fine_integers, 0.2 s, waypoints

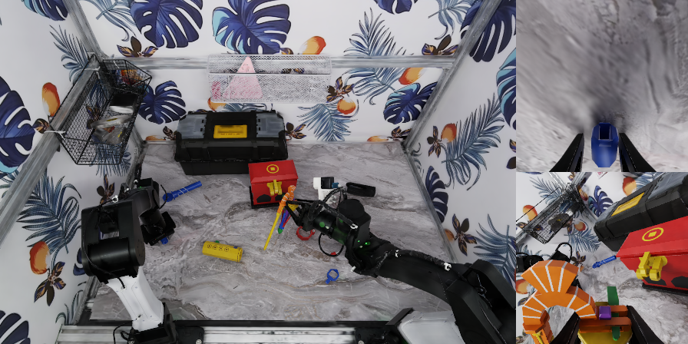R 314 -34 217, 63 76 -16, 52 -57 -63, 41. L 298 377 16, -2 2 -100, 62 -79 -2, 34. Camera -122 54 900, 63 1 -78, 1 -100 0
31394,-3445,21728,-18727,-1705,-11290,4059,29838,37710,1561,-29481,-10191,148,3447

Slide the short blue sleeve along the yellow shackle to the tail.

31397,-3449,21731,-18726,-1704,-11292,0,29983,37713,1658,-29515,-10184,86,3045
